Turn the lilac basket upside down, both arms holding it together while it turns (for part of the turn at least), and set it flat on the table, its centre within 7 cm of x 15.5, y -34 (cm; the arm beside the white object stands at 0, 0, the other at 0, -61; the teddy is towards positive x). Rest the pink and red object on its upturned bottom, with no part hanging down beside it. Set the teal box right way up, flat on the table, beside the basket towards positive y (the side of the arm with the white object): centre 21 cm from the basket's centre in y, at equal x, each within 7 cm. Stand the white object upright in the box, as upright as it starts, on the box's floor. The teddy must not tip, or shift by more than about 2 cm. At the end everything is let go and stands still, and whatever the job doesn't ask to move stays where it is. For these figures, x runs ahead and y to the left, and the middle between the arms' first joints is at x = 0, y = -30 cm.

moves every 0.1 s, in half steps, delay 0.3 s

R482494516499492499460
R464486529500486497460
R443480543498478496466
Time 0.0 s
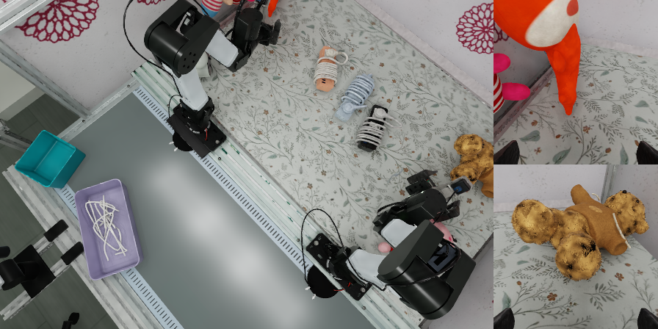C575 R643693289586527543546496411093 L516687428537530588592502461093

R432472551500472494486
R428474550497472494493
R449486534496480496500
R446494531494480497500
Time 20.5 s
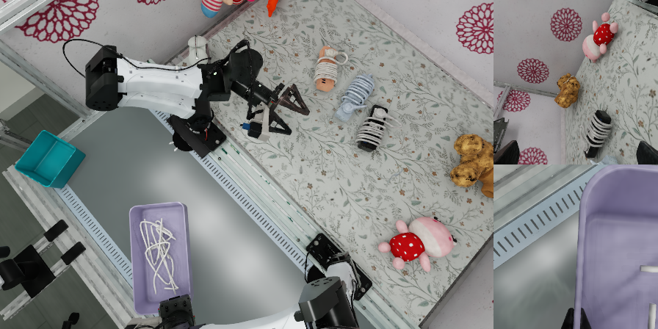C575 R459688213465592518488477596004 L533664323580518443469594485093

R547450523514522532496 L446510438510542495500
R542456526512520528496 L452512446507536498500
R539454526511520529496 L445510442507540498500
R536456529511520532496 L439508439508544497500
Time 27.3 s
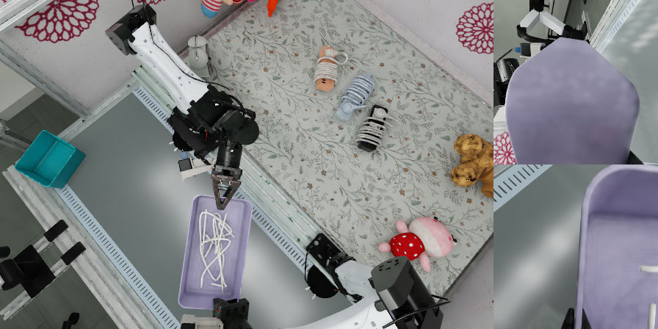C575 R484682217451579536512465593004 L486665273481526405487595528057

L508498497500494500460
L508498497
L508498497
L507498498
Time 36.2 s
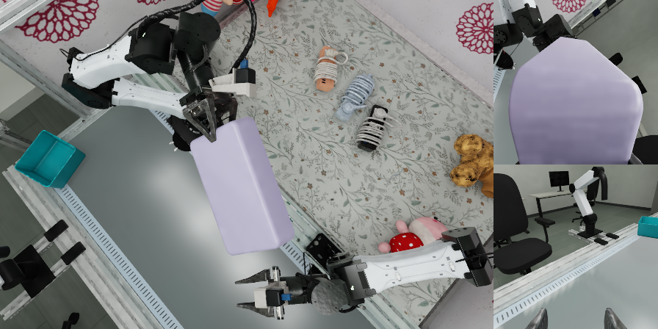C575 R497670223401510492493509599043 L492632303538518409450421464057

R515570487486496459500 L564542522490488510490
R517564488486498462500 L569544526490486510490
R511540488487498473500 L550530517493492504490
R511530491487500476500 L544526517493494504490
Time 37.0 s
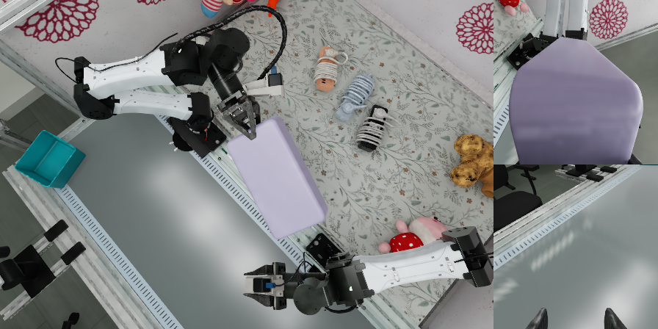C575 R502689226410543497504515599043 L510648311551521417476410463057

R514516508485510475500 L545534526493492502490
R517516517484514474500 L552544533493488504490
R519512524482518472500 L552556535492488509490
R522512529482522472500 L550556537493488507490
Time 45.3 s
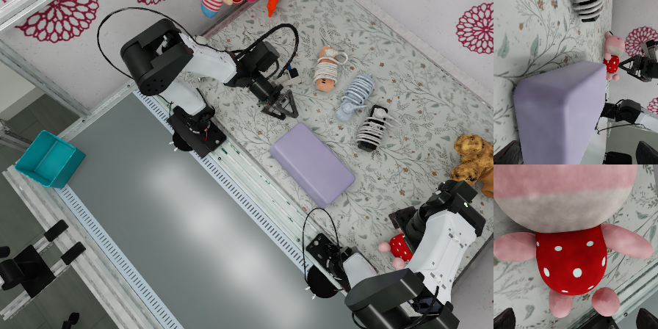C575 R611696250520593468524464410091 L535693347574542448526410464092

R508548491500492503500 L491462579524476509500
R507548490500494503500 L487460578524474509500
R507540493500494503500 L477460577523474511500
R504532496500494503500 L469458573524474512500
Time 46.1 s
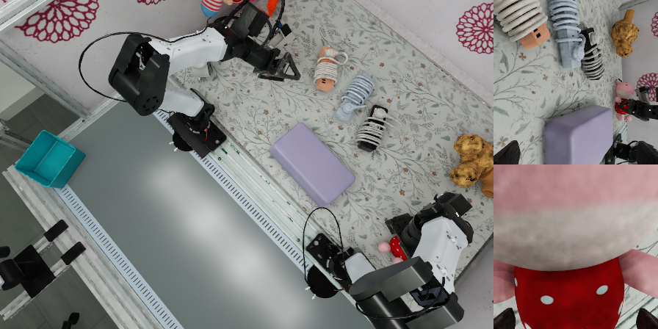C575 R614706247520593469525464410091 L531677370584551480537421452092

R491512497499494504460 L438466560520472519487
R490512496499496504460 L432468554519470521493
R490512496497496506460 L431472550517470519500
R490512496497496506460 L425474544515470519500
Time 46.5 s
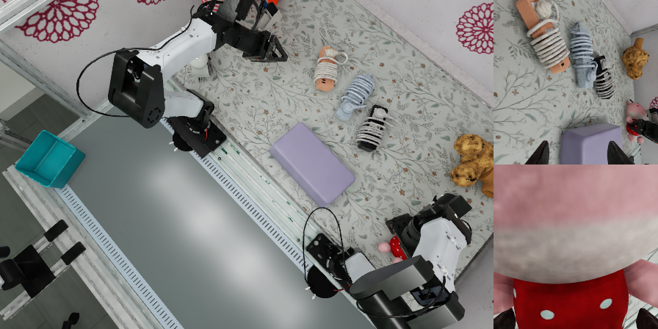C575 R614707247521593469525465410072 L523670381583555499548428450041

R490512496497496506460 L419476542513470521500
R490510496499496504460 L422478536513470521500
R490510496499496504490 L417480529512470522500
R490510496499496504490 L414482523509468522500
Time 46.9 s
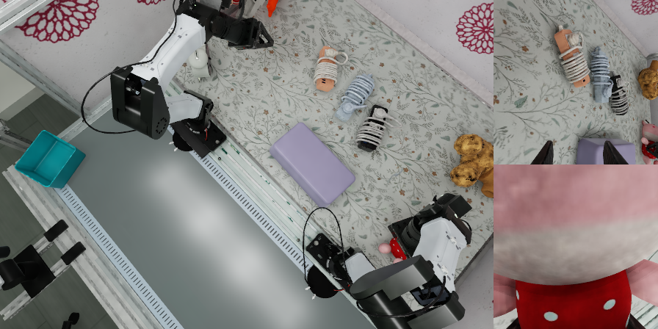C575 R614707247521593469525465410064 L512666389578560518560435454041

R490510496499496504490 L417484521508470521500
R490496496499496504490 L414486515506470522500
R490484496499496504490 L411490509503468523500
R491476497 L420490506502470521500
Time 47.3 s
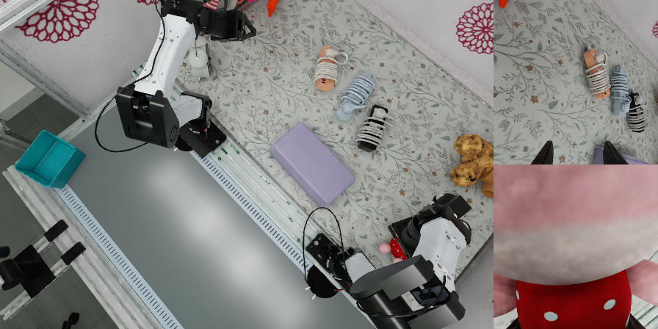C575 R614707246521593469525465410064 L499662393569564535572443462041

R493452499 L418492502501470523500
R497428500 L414492498498468523500
R502428504 L424494496498470520500
R497428500 L420494488495468520500
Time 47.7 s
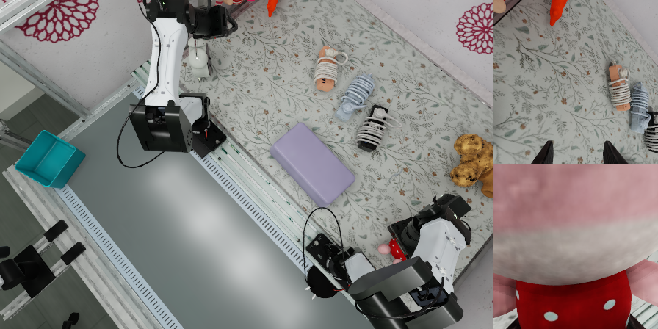C575 R613706246520593468527464411064 L487661395557568547582449473041

R490434496 L417494482495466520500
R489446495 L429494485495470517500
R491454497 L427494481492468517500
R493464496 L423496477488466516500
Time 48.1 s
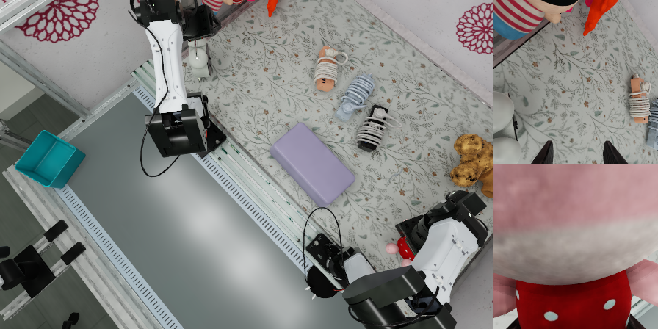C575 R614695247521593469527464410064 L474660394542571556589456490041

R494472497 L434496479489470514500
R497478500 L433494475488468513500
R499484501 L431496468485464513500
R500486503 L416494461482454510500
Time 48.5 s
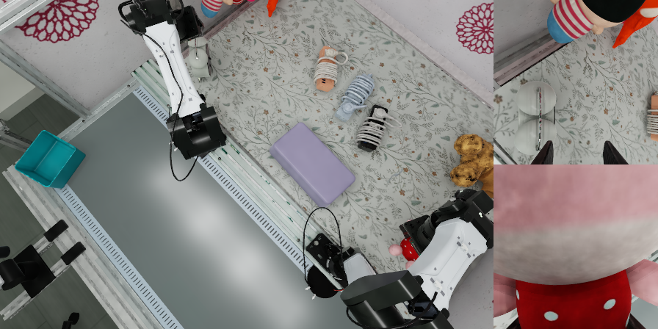C575 R614690246520593468527464411064 L462659392526574562592461509041

R503486503 L413494458480452509500
R504486504 L418496455478454506500
R504486504 L422498454476454502500
R504486504 L425496451476454499500
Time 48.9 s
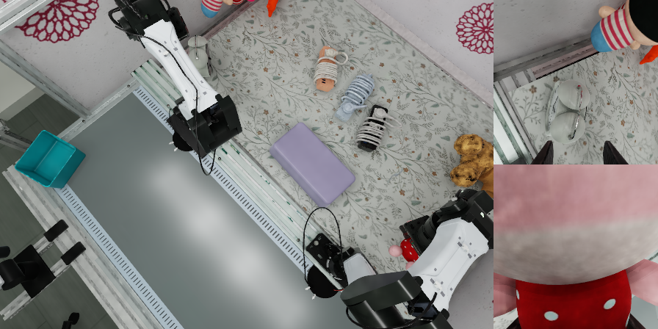C575 R613690246519593468528464411064 L451658387509578562589465531041

R504486504 L427494450477452498500
R504486504 L427492450477452495500
R502488504 L429492450479452493500
R500492503 L428492448480450489500
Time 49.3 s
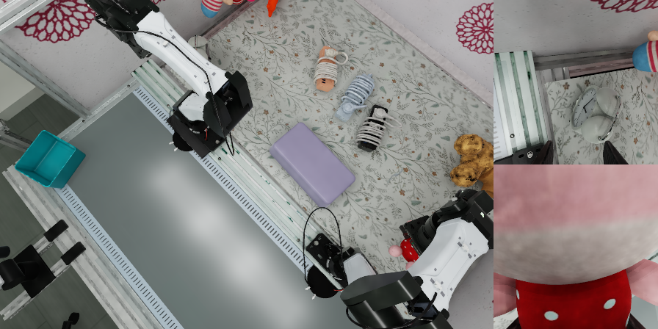C575 R613690246519593468528464411064 L438657381494583555577469556041

L426494447480450486500
L425494445481448485500
L428494445484448485500
L428496442484446485500
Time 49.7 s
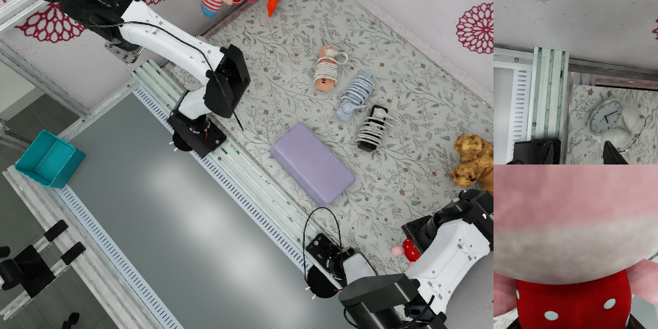C575 R614688246520593469527464411064 L424656374484588545556471577041

L429496441485446483500
L454494456487462488500
L453500453488462486500
L449502449488458486500
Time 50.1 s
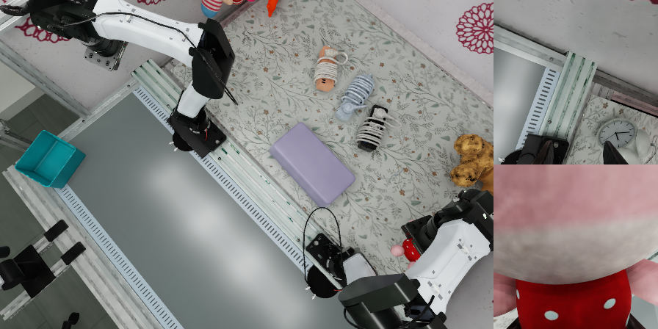C575 R614688246520593469527464411064 L413656367480591537535471589041

L455500455490462488500
L451504450490460485500
L446506446490458485500
L451504450490462488500
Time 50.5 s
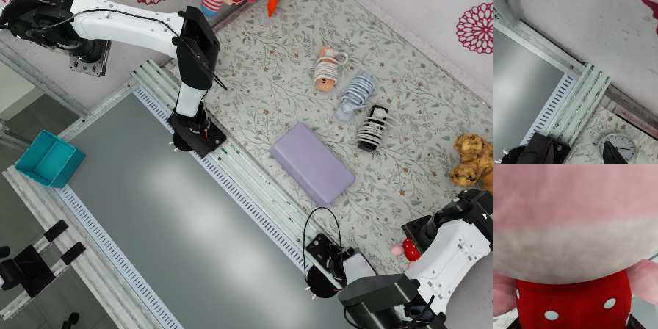C575 R614688246520593469527465411064 L405657361480593531517472595041

L451510448490462485500
L449512443491460486500
L452508446490462488500
L450516442490460488500
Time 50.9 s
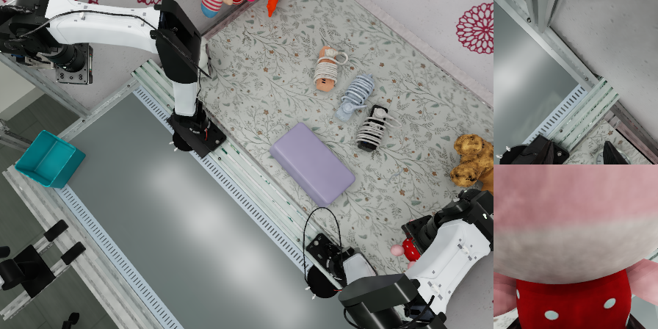C575 R614688246520593469527465411064 L397658355481595526499474596041

L447518439491458486500
L452516443491462489500
L449522435491458486500
L452524435491458486500
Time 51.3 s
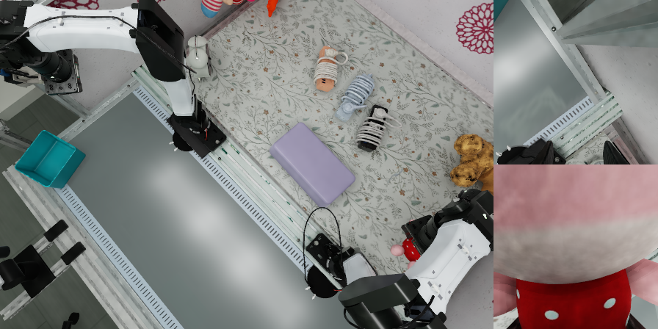C575 R614688246520593469527465411064 L388661346482596520478476595041

L454522438491462486500
L456530433490460485500
L459534430490458485500
L461532433491460486500
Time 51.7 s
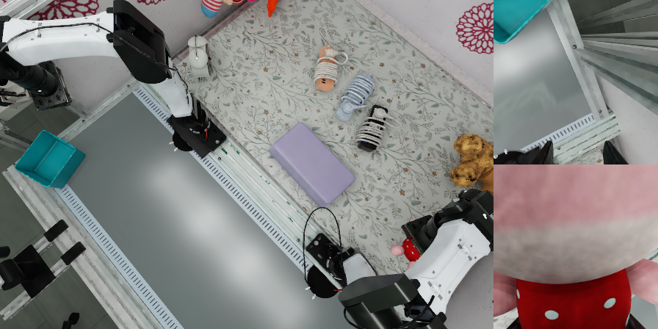C575 R614688246520593469527465411064 L381664338483597517462478590041

L461538427491460486500
L463540426491458486500
L466540429491460486500
L468544426491460483500
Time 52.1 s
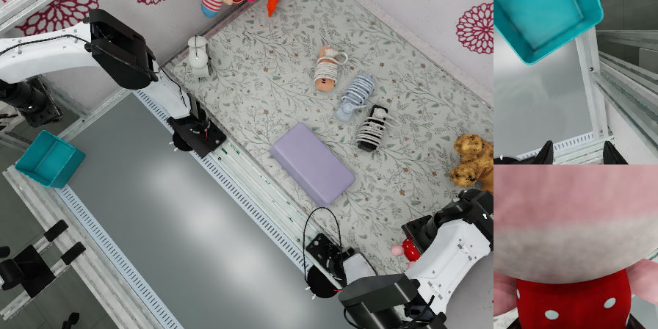C575 R614688246520593469527465411064 L373670328486598513444481581041

L470548424491458483500
L475546427491460483500
L484548433491462483500
L488542439491468486500
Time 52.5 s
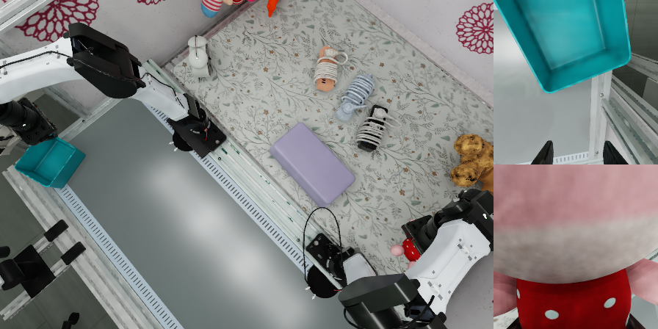C575 R614688246520593469527465411064 L368676319488599510431484571041

L492536448491472486500
L495530456493476487500
L496526463493480487500
L501526467493482487500
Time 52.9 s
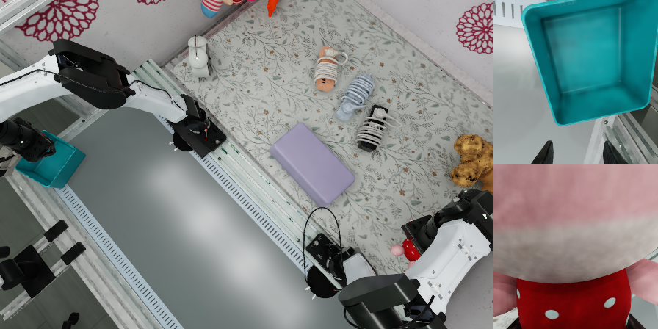C575 R614688246520593469527465411064 L365682310491599507421488560041

L503524470493484487500
L504524473493484487500
L504522473493486487500
L505518477494488489500
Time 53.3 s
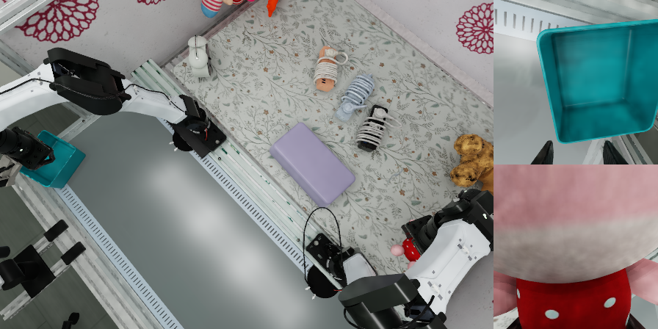C575 R614688246520593469527465411063 L363685307491599506417490555041

L505520477494488489500
L506520476494488489500
L507520479494488489500
L507518481494490489500
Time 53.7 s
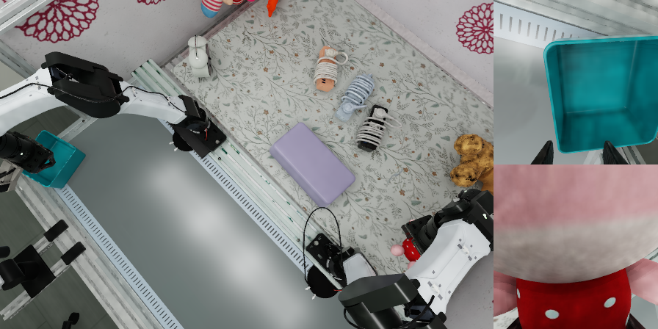C575 R614688246520593469527465411063 L363686305492600505415490552041

L508514486494492489500
L508512488494494489500
L508512488494494489500
L508512488494494489500
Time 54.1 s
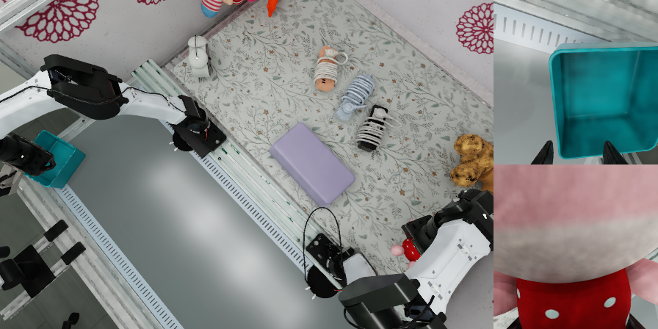C575 R614688246520593469527465411063 L362687303492600505414490550041

L508512488494494489500
L508514488494494489500
L510514490495494487500
L511512491495496487500
L511508494495496490500
L510506495497496492500
L511508497497496492500
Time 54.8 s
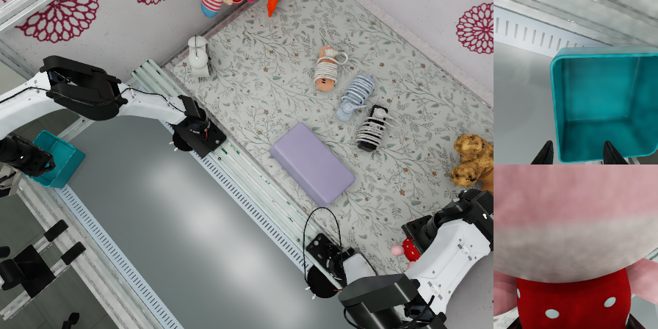C575 R614688246520593469527465411063 L362688302492600504413492549041

L511506497497496492500
L511508497497496492500
L511506497497498492500
L511508497497498492500
L511508497497498492500
L511506497497498492500
L513506498498498490500
R492502509500492500490 L520512497498498490500
R483504517500484500490 L527518495497498492500
R468506531503470500490 L531540494497498492500
R457510539501460501490 L532554495497500492500
R450514541500454503490 L520554494
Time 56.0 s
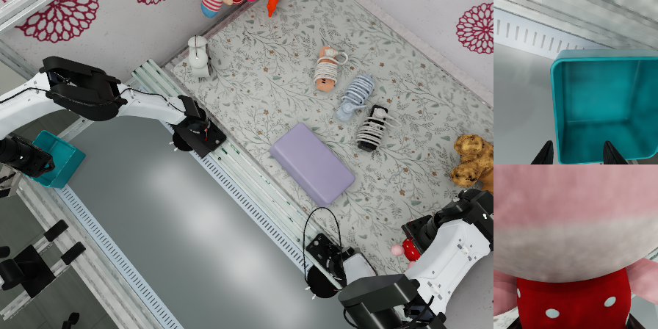C575 R613688247522593471529465411063 L362689302493600504413492548041

R450514544499452504490 L505550491492500503500
R454508542497452506490 L501538490490500505500
R456504544497452506490 L500526489493500504500
R457498542496452504490 L498506490492500503500
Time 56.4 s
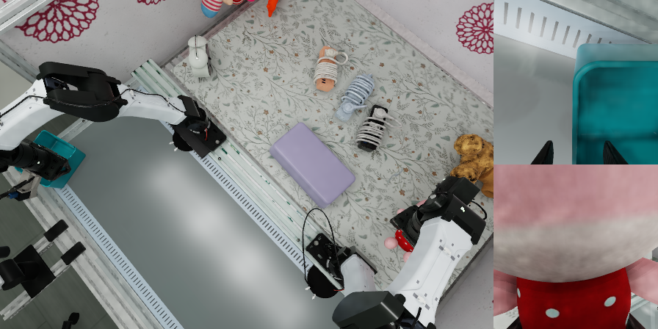C575 R607687255531593479549466420063 L366701303498600506412496548041

R457494545497450503490 L503498491493500502500
R459486549499450501490 L508494494496502499460
R459480552500450500490 L514494497496502496460
R458478553500450500490 L514494497496500496484
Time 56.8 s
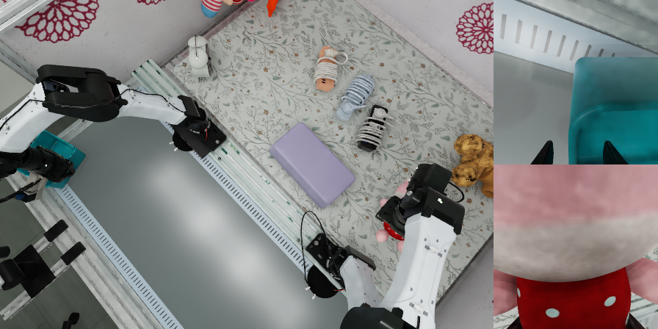C575 R601686263534593487570466437063 L365705302495600504412494548041

R456480552499450501490 L516494498496500496500
R453482549497450500490 L516494498497500494500
R450484549497450500490 L516494498497500494500
R445486550494450500490 L516482498497500494498
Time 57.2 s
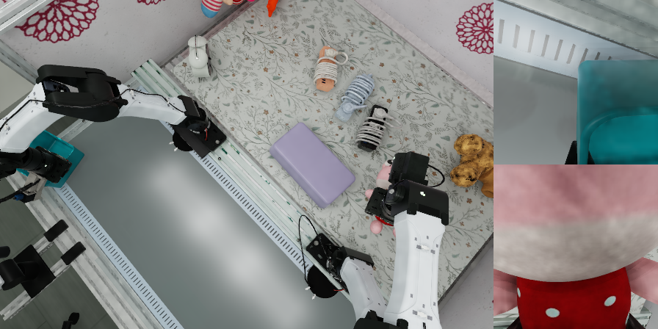C575 R594682271537593498584466458063 L365705302495600504413493548003

R445488550494450500490 L516470498497500494498
R441492551494450500490 L514448497496500496498
R439498550494450500490 L511424497496500496498
R433504553494450500490 L508412497
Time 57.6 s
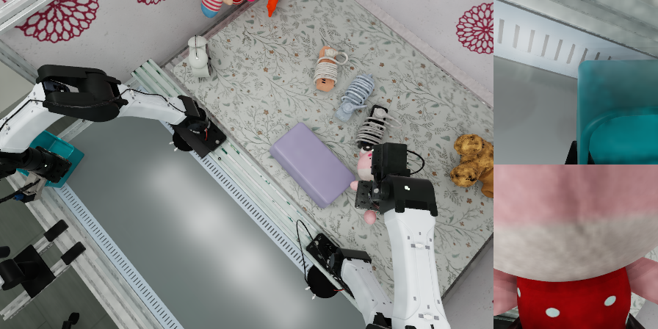C575 R586679280537593509592465483063 L365705302495600504413493548003

R432508554497452500490 L508412497
R449508545499466501490 L516434501
R456510541499470501490 L521450504
R459512538499474501490 L520458502
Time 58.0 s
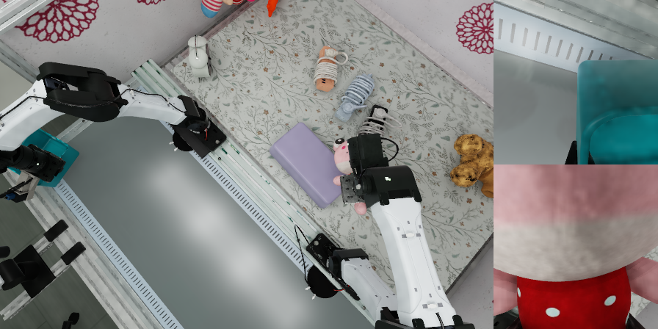C575 R576678286534593515593464510063 L363697301494600504413493548003

R456514535499474501490 L516458501
R464512529500480503490 L510458498
R470510526501484501490 L507462498
R472510526501486501490 L510466498
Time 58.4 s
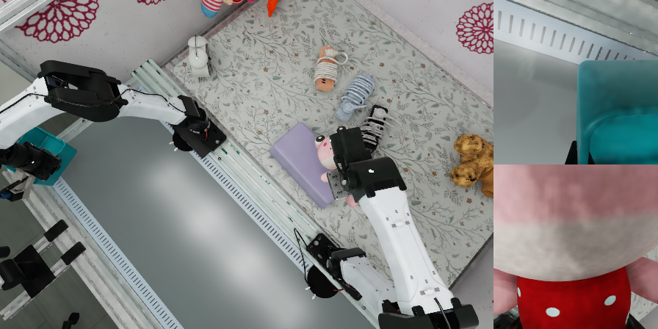C575 R570680291532593518590464524063 L365694302497600505412495548003

R472510523501486501490 L508468497
R475510523500488503490 L507468498493500502498
R478510520500488503490 L507468498493500502498
R475510520500488503490 L507468498
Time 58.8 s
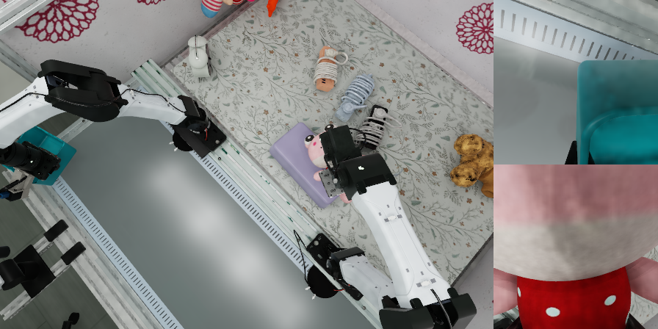C575 R567681293531593520588464531063 L365693302497600505412495548003

R475512520500488503490 L507468498
R479510516500492503490 L507468498
R485508513 L507470498
R489506512 L504476498
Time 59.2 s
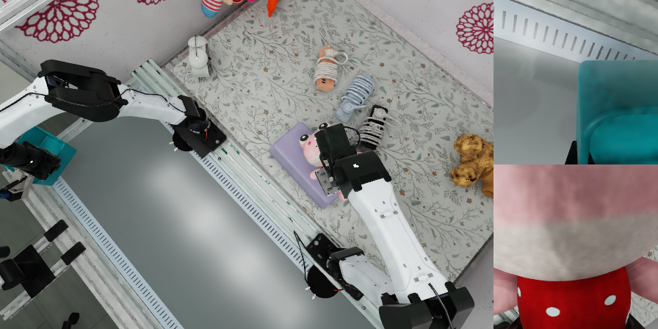C575 R564682295530593521586464536063 L365693301497600504412496548003

R489504512 L506478500
R489506512 L504478498
R489506512 L504480498
R489506509 L504478498
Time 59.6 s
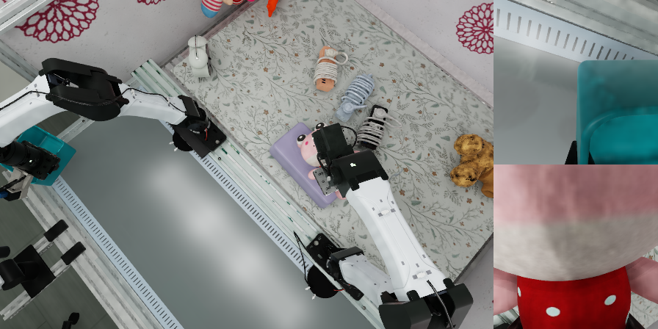C575 R564682295529593522586464536063 L366692301497600503412496548003

R489506509 L503478500
R489506509 L503480500
R489506509 L503478500
R489506509 L503478500
R492506509 L504478498
R494504506 L504480498
R497502503 L504478498
L503478500
L503478500
L503478500
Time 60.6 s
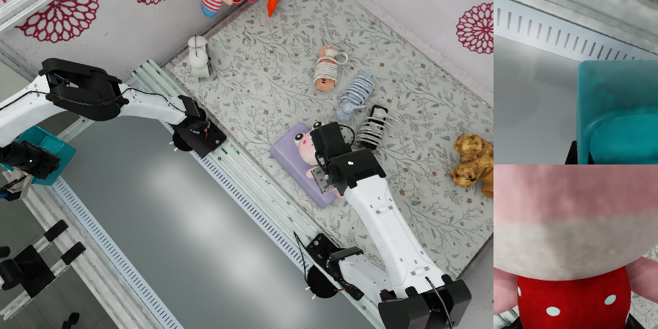C575 R563682296528593522586465537063 L366692301497600503412496548003

R500510500 L510472501496508502498
R500520500 L517462505496516502498
R501532499 L527450512494532503498
R503546494 L539444517493544504498
R503552491 L549448524493552502498
R503550494 L555456530493558499498
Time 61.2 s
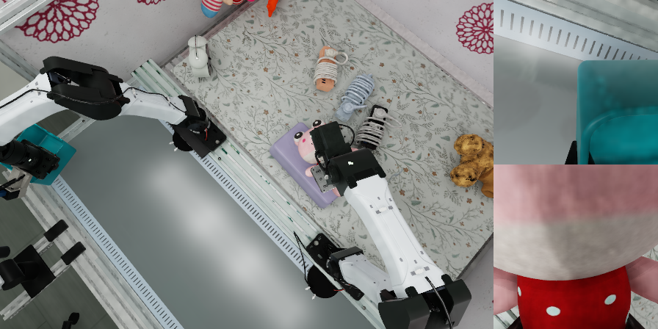C575 R562683297528593524586465536063 L367688301496600502415495553003

R500540497 L553462531494560497498
R501534499 L552468533494562497498
R503524497 L550470534494562497498
R504520493 L549470535493562499498
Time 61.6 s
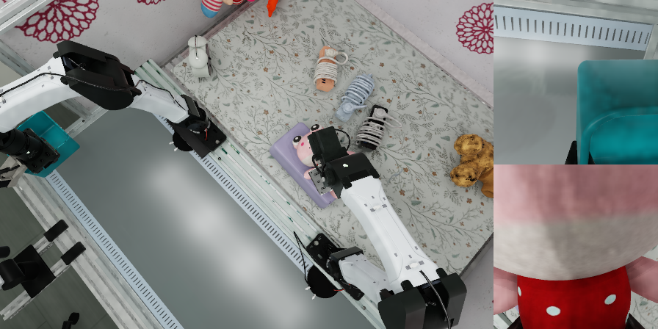C575 R563689297528593523586465537063 L373679304493600500430495572003

R504516490496500499530 L549472538493564499498
R505516489494500497530 L549474538493564499498
R505516489494500497525 L548476540493562496498
R505516486494500497500 L548478540493562496498
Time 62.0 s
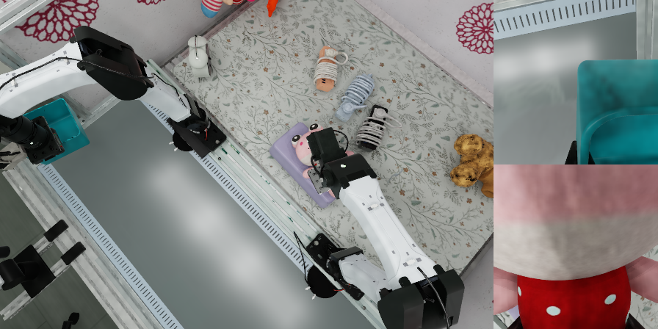C575 R562691298527593524586465536066 L380673309490600498453497588003

R501502482494500497500 L546482544493562499498
R497486477494500497500 L548484545493562499498
R491460472493500496500 L545484548493560499498
R486432471494504497500 L539486548493560499498
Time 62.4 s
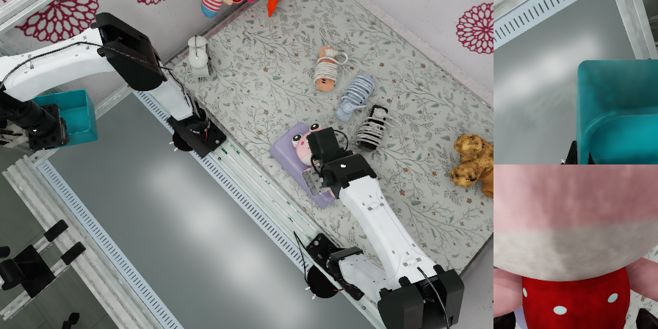C575 R562690298527593525586465537091 L386667315488599497481501598003

R492442473497506497500 L528496535496544496498
R505444460496506496500 L529498536497544497498
R516446446491508495500 L531498540496546499498
R534438435493506496500 L535494556496554502498
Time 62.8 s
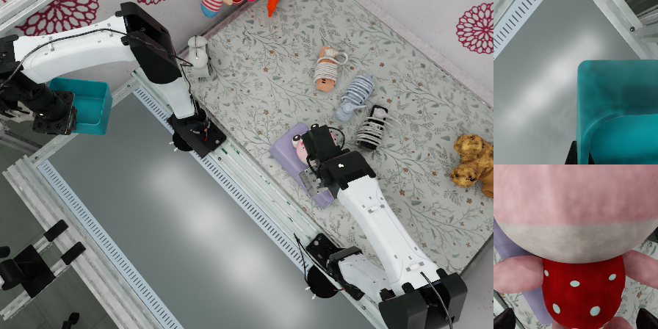C575 R557682298526593526586466539091 L392663322484599496508505600003

R548438429496506496500 L537488563496558504498
R564460415494506494500 L534490563496556504498
R574476410491504495500 L533494564497554503498
R559492429490502493500 L523502549500540500498
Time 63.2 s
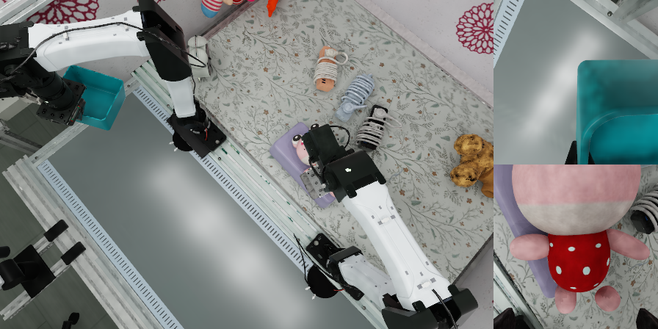C575 R559673292525593526586466538091 L396660329481598497531509595003

R549508434487500493500 L523502552501542501498
R539516438484496493500 L526500560500544503498
R535518445486498495500 L530496578503552506498
R528514453490498496500 L535490585504554507498
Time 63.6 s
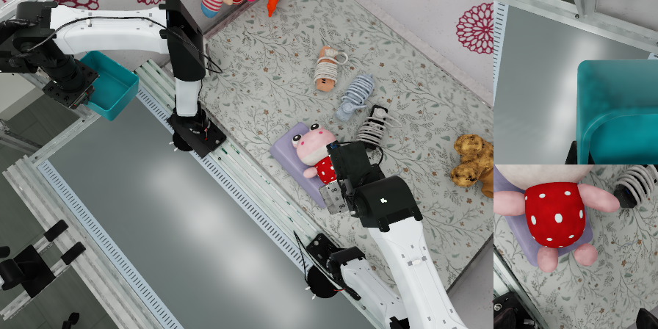C575 R567668283526592528587465535091 L400657337476597499551513585003

R516514466490498496500 L538492585507554507498
R511518474489498497500 L540494585507554507498
R508516480489500497500 L530502561507538501498
R509516481490500499500 L531502560507536501498
